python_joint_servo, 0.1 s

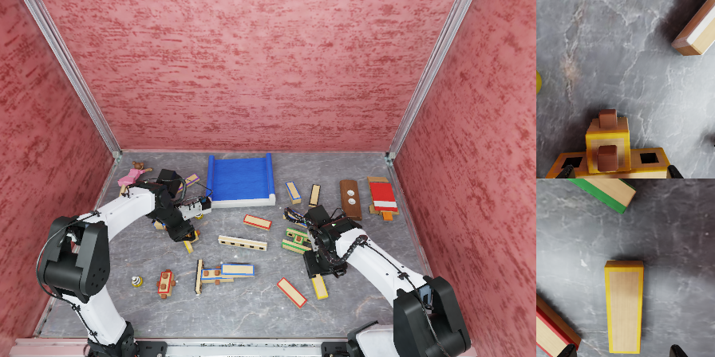R joints 24 78 51 -59 0 12, 206 -214 74, 6 2 -100, 21 -98 -1, 57. L joints -12 103 72 -50 14 47, 339 190 62, 8 -26 -96, -87 -50 6, 56. Camera -126 -62 893, 64 0 -77, 0 -100 0
right.servo_j([0.418, 1.362, 0.885, -1.033, 0.001, 0.212])
right.gripper.move(0.057)
left.servo_j([-0.209, 1.805, 1.254, -0.876, 0.253, 0.812])
left.gripper.move(0.056)

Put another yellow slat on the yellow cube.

right.servo_j([0.425, 1.380, 0.881, -1.068, 0.000, 0.218])
left.servo_j([-0.203, 1.766, 1.262, -0.886, 0.211, 0.797])
left.gripper.move(0.057)
